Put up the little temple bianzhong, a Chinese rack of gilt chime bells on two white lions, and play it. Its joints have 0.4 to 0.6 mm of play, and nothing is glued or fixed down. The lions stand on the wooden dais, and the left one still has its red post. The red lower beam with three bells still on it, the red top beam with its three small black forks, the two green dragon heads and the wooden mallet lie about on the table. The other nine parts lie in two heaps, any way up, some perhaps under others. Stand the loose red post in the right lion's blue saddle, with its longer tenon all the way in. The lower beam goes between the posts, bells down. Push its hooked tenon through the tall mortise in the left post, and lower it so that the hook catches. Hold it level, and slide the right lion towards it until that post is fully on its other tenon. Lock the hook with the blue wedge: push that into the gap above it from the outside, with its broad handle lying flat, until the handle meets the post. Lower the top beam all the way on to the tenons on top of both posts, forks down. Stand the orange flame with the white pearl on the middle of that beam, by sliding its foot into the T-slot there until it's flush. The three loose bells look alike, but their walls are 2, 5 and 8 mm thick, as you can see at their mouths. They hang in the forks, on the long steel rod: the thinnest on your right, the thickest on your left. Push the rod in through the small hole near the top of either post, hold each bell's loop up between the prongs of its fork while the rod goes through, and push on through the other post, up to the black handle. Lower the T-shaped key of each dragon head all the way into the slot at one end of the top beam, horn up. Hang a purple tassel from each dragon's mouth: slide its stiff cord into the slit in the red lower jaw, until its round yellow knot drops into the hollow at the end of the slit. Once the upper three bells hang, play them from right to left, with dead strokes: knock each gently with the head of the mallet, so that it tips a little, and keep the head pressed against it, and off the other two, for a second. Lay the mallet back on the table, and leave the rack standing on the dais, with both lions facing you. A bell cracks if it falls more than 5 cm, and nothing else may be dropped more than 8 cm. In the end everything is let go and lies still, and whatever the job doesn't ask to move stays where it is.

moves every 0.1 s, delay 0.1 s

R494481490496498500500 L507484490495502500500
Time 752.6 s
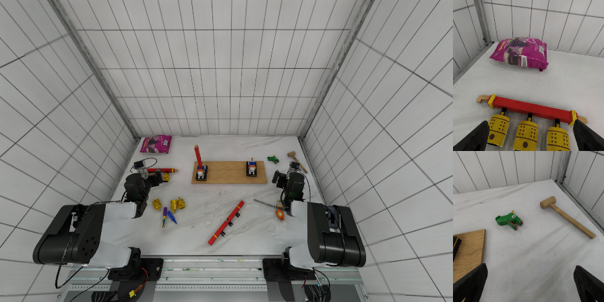C551 R576681360521543588597505475092 L399676364486534593598492517093

R488463480491496500500 L513469480491503500500
R483447469487493500500 L518455471486505501500
R479445462483491500500 L522454467483506501500
R477472455475491501500 L521477463477505501500
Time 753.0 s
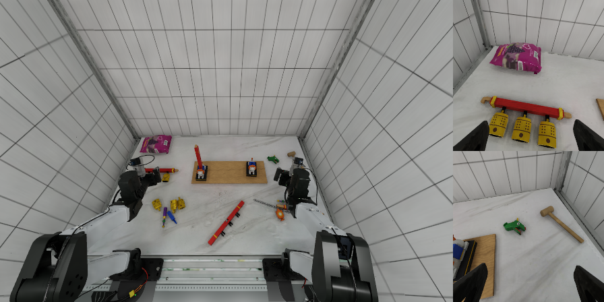C551 R572657354517543588598504479092 L404657357492537592599492512093

R477498450469491501500 L518500459472504502500
R478510449468491501500 L515511459471503502500
R479507448470491501500 L513508459473503502500
R479497449474491501500 L513499460477502502500
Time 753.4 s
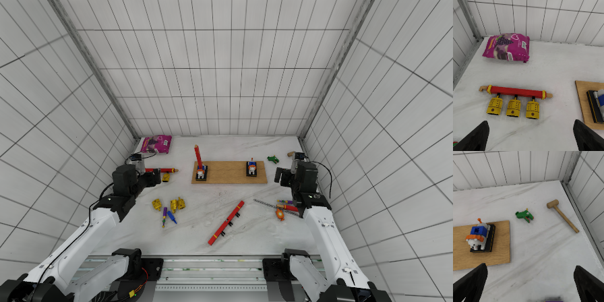C551 R567655344511562578599501485092 L410656348496556583600496507093

R479491451477492500500 L512493461480502502500
R479489451478492500500 L512492461481502502500
R481490452478492500500 L510492462482501502500
R484492455479493500500 L509493465483501502500
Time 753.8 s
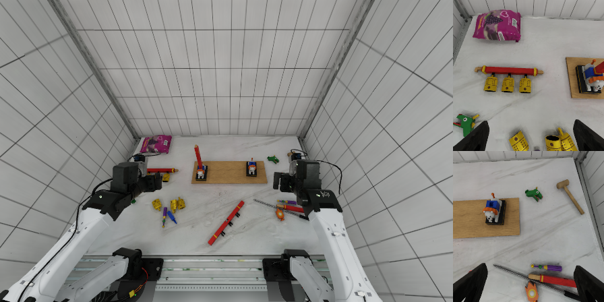C551 R559648331504576565600500494092 L417652337501571571600498501093

R488495462483494500500 L505494471486500502500
R492501472487496500500 L503495474488499502500
R496505481490498500500 L502496477489499502500
R498504488494498500500 L503495480490499502500
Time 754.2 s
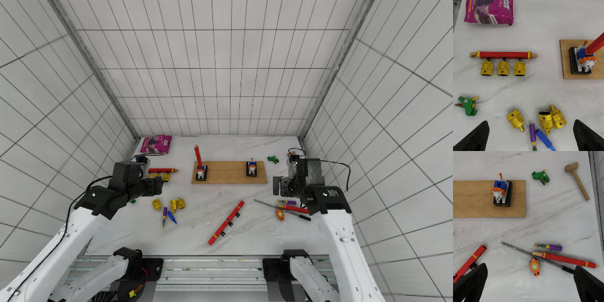C551 R557647325502582557600500497092 L419651331502578563600498499093

R498501493497498500500 L502494484492499502500
R498499495 L501494486494499502500
R499498496 L500495487495499502500
R499498497 L499494489495499502500
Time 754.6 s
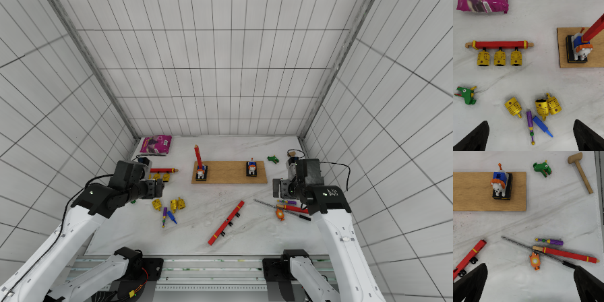C551 R557648324501584554600500498092 L421650327503582557600498498093

R499498499 L500493490496499502500
L500493491496499502500
L499494493497498502500
L497495496498498502500
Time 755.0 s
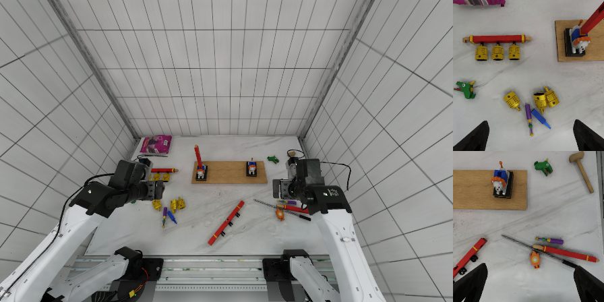C551 R557648323501584554600500499092 L422649324503584554600499497093

L496496498
L496496498
L496495499
L497495499
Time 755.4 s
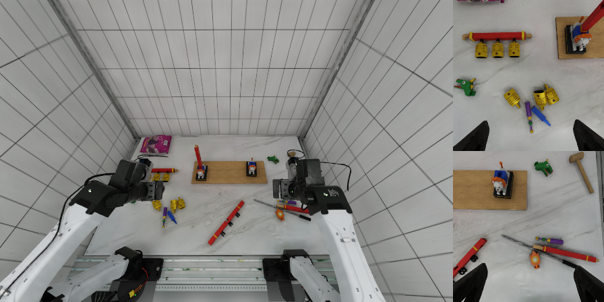C551 R557648323501584554600500499092 L422649324502585553600499497093

L497495500
L498497500
hold
hold
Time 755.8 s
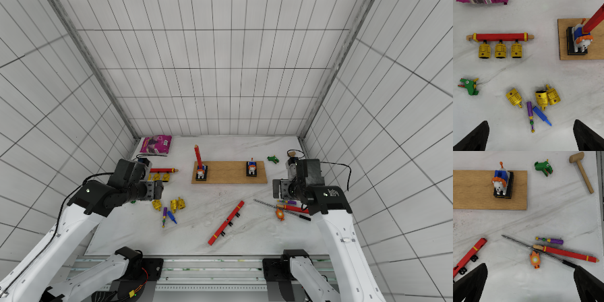C551 R557648323501584554600500499092 L421648324501584554600500499093

hold
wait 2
R505506502497495496492
R509512503493489493492
R513518505490484490487
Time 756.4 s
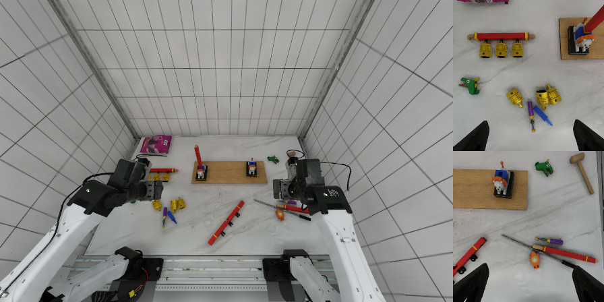C551 R558649324501585553600496505083 L421648324500585553600501499093

R515522504488481489491
R513525502488478490487
R512524500488476491491
R512524499488475492487
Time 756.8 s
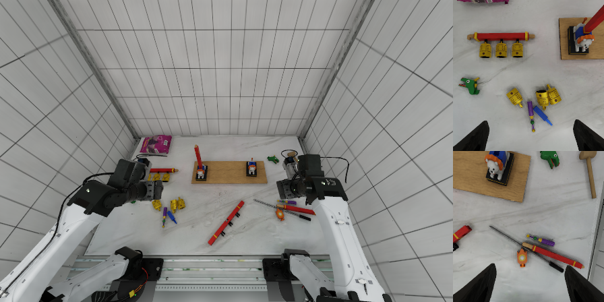C551 R562654326501590544597488521069 L421648324500585553600501499093

R512525498488474494491
R513525496488474495486
R512525495488473496490
R511525494489472498486
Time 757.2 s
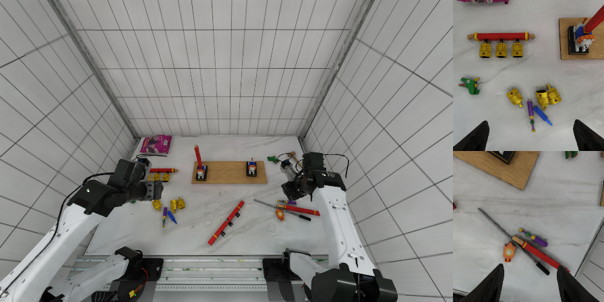C551 R567662326498594533587486547050 L421648324500585553600501499093

R511525493489472499491
R511525492490472501495
R510525491490471502500
R509525490491471504500
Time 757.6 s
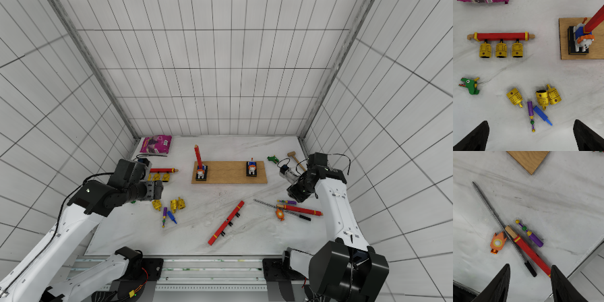C551 R572669326492597524572489568043 L421648324500585553600501499093

R508524489492471505500
R508523488494471507500
R507523487495471508500
R502517488495478507500
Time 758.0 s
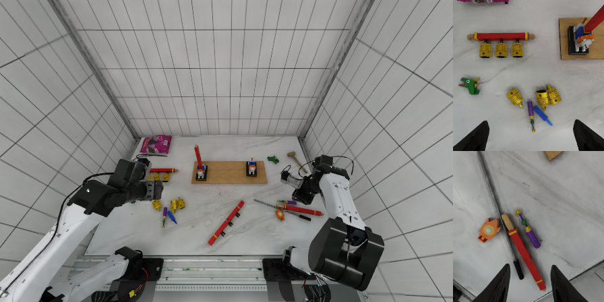C551 R577675325486597518555493583043 L421648324500585553600501499093

R500515487496480508500
R499514487497481509500
R500515486496483509500
R498513486495487508500
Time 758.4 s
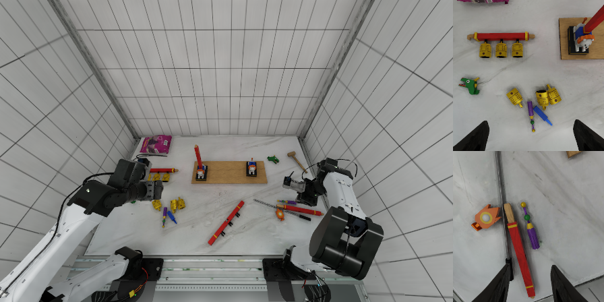C551 R580678324480597515540494592043 L421648324500585553600501499093

R495510487496489508500
R496509487496490509500
R497510486496491509500
R497512485495491510500
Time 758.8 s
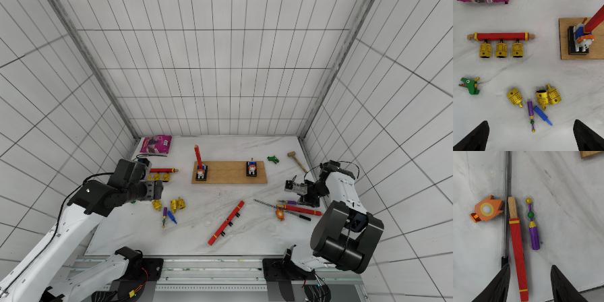C551 R581681324476596513528494596043 L421648324500585553600501499093

R495512484495490510500
R494509485495492509500
R492506486495495508500
R491504487495498507500
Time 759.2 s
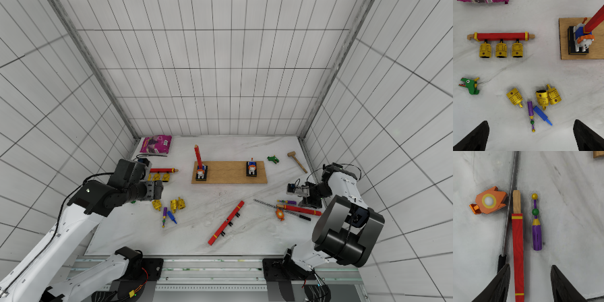C551 R582683323473596512521494598043 L421648324500585553600501499093

R491503487494500507500
R491503487494500507500
R491503487494501507500
R492503488494501506500
